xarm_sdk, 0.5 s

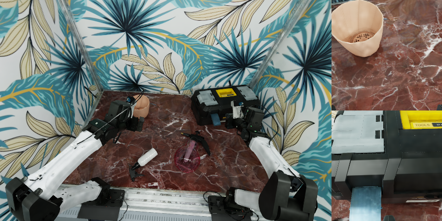R 400 -314 196, 84 19 -50, 21 -98 0, 0. L 315 185 232, 72 -18 -66, -24 -97 1, 94. Camera -101 20 817, 64 1 -77, 6 -100 3
right.set_servo_cartesian([399.8, -313.8, 195.8, -179.5, -59.7, 11.9])
right.set_gripper_position(0)
left.set_servo_cartesian([314.7, 185.1, 232.3, 178.8, -48.4, -12.7])
left.set_gripper_position(842)

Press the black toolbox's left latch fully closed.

right.set_servo_cartesian([391.4, -292.4, 198.0, -179.3, -59.0, 10.3])
left.set_servo_cartesian([314.7, 185.1, 232.3, 178.8, -48.5, -12.8])
left.set_gripper_position(848)
